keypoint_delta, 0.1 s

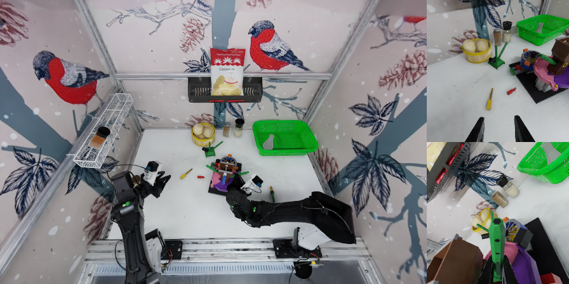R 121 734 405, 3 17 98, 68 71 -15, 10. L -207 673 374, 52 37 77, 82 1 -57, 31. Camera 901, 0 76 65, 100 -1 0

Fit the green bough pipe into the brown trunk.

R499499500504506499489492502 L500500500496500503504500498
